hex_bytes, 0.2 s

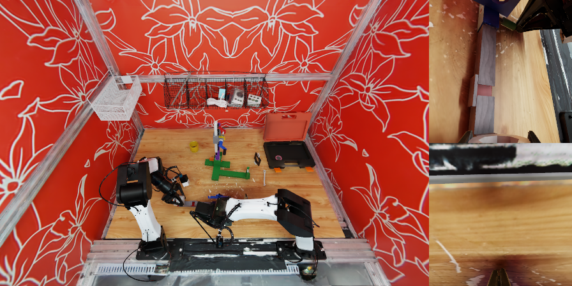R 15 864 264, -1 97 24, -100 -1 2, 0. L -169 827 340, 70 61 -38, -3 -49 -87, 48. Camera 881, -1 76 65, 100 1 0

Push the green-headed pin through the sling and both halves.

7CC7FF811800800800FFF7F97F97F980D7FC7F1F62
